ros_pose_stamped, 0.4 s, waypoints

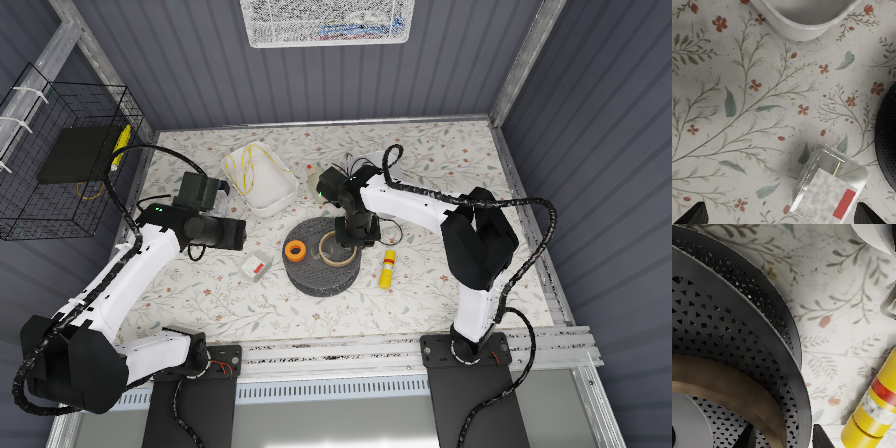R 246 -72 78, -1 0 -100, -1 -100 0, 29. L 260 230 134, 40 -12 -91, -18 -98 5, 76. Camera -158 -11 871, 51 -1 -86, -5 -100 -1
right_pose: {position: {x: 0.2457, y: -0.0720, z: 0.0783}, orientation: {x: 1.000, y: -0.003, z: -0.005, w: 0.001}}
right_gripper: {position: 0.0294}
left_pose: {position: {x: 0.2603, y: 0.2304, z: 0.1337}, orientation: {x: 0.974, y: -0.085, z: 0.207, w: 0.042}}
left_gripper: {position: 0.0760}

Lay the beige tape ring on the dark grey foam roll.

right_pose: {position: {x: 0.2472, y: -0.0921, z: 0.1253}, orientation: {x: 1.000, y: 0.006, z: 0.003, w: -0.006}}
right_gripper: {position: 0.0301}
left_pose: {position: {x: 0.2602, y: 0.2304, z: 0.1335}, orientation: {x: 0.974, y: -0.085, z: 0.206, w: 0.042}}
left_gripper: {position: 0.0762}
